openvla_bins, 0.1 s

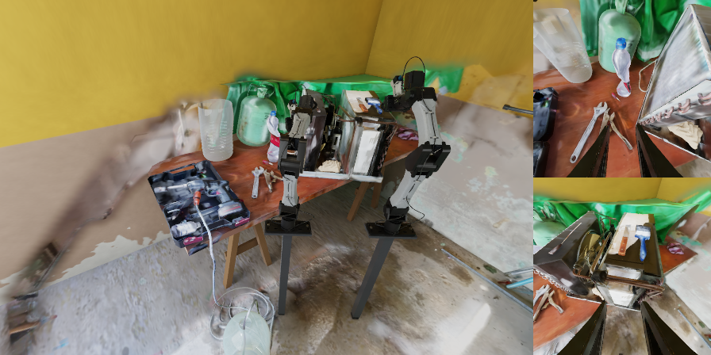R 560 -330 1175, -6 -11 99, 100 -3 6, 46. L 118 -257 1281, -27 -2 96, 95 -17 26, 35. Camera 874, 1 -82 -58

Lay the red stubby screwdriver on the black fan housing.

128 128 128 128 128 128 128 124 132 136 128 125 126 99
